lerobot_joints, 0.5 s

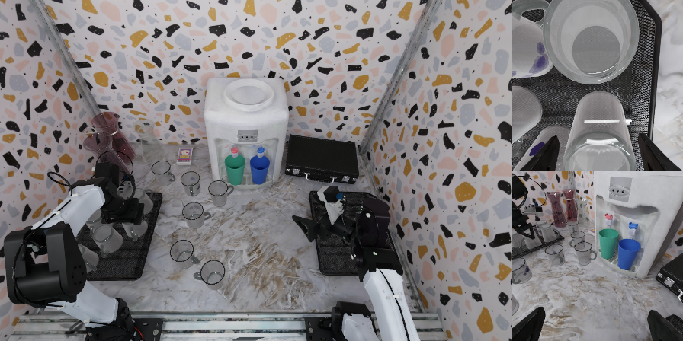R joints -5 46 34 -13 -49 -17, 266 -204 248, 68 69 -27, 71 -70 -1, 98. L joints 10 92 64 -47 1 9, 324 361 80, 26 1 -97, 2 -100 -1, 77. Camera -127 -31 872, 65 -3 -76, -1 -100 4
{"right_j1.pos": -4.8, "right_j2.pos": 45.7, "right_j3.pos": 34.2, "right_j4.pos": -12.6, "right_j5.pos": -49.5, "right_j6.pos": -17.2, "right_grip.pos": 99, "left_j1.pos": 9.7, "left_j2.pos": 92.4, "left_j3.pos": 64.0, "left_j4.pos": -47.2, "left_j5.pos": 1.2, "left_j6.pos": 9.0, "left_grip.pos": 78}

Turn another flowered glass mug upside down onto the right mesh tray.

{"right_j1.pos": -4.8, "right_j2.pos": 45.7, "right_j3.pos": 34.2, "right_j4.pos": -12.6, "right_j5.pos": -49.4, "right_j6.pos": -17.2, "right_grip.pos": 100, "left_j1.pos": 8.3, "left_j2.pos": 89.0, "left_j3.pos": 75.8, "left_j4.pos": -65.8, "left_j5.pos": 3.2, "left_j6.pos": 17.4, "left_grip.pos": 100}
